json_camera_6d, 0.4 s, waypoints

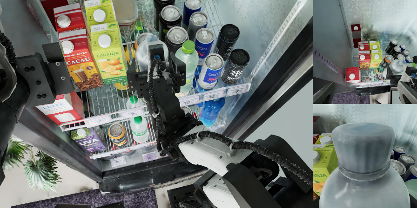R -7 -109 722, -15 -81 56, 99 -14 5, 90. L -187 -71 415, -9 -59 80, 99 -15 0, 94. Camera 1210, 0 -36 -93
{"right": {"position": [-0.007, -0.109, 0.722], "rotation": [-0.044, -0.565, -0.824, 0.988, -0.145, 0.047], "gripper": 0.090}, "left": {"position": [-0.187, -0.071, 0.415], "rotation": [-0.119, -0.795, -0.595, 0.988, -0.151, 0.004], "gripper": 0.094}}

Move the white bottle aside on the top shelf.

{"right": {"position": [-0.008, -0.112, 0.726], "rotation": [-0.044, -0.577, -0.816, 0.989, -0.138, 0.044], "gripper": 0.090}, "left": {"position": [-0.187, -0.071, 0.414], "rotation": [-0.109, -0.791, -0.601, 0.989, -0.145, 0.011], "gripper": 0.094}}
